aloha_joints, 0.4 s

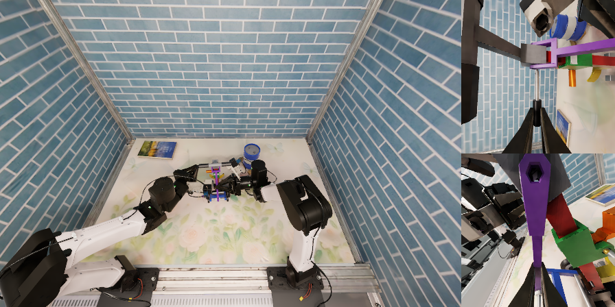R joints 20 112 49 49 -77 20, 312 -16 143, -12 99 -5, 82 7 -56, 9. L joints -39 77 35 32 -15 82, 351 76 221, 90 -40 -15, -17 -2 -98, 11. Camera -53 -58 801, 64 -1 -77, -1 -100 1
[-0.682, 1.341, 0.619, 0.563, -0.265, 1.439, 0.13, 0.351, 1.955, 0.850, 0.862, -1.340, 0.352, 0.10]

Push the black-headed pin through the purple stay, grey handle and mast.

[-0.687, 1.339, 0.635, 0.552, -0.268, 1.437, 0.00, 0.351, 1.955, 0.853, 0.862, -1.340, 0.352, 0.00]
